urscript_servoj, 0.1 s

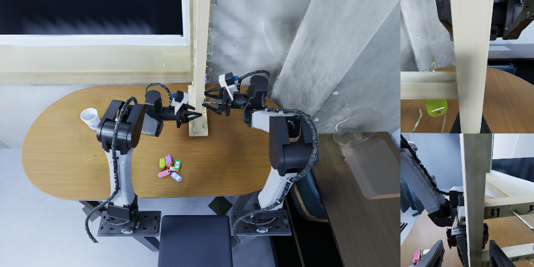R joints 5 101 55 43 -80 0, 374 -36 240, 9 100 0, 99 -9 -5, 52. L joints -11 121 56 62 77 3, 384 -12 145, 3 -100 -1, -100 -3 0, 14. Camera -172 5 835, 55 -3 -83, -1 -100 2
servoj([0.0807, 1.7682, 0.9675, 0.7563, -1.4007, -0.0006]) # right
rq_move(112) # right
servoj([-0.1898, 2.1036, 0.9701, 1.0793, 1.3443, 0.0502]) # left
rq_move(216) # left

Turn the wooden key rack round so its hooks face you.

servoj([0.1099, 1.7875, 1.0120, 0.7358, -1.4045, -0.0133]) # right
rq_move(115) # right
servoj([-0.2011, 2.1163, 0.9715, 1.1281, 1.3947, 0.0223]) # left
rq_move(255) # left
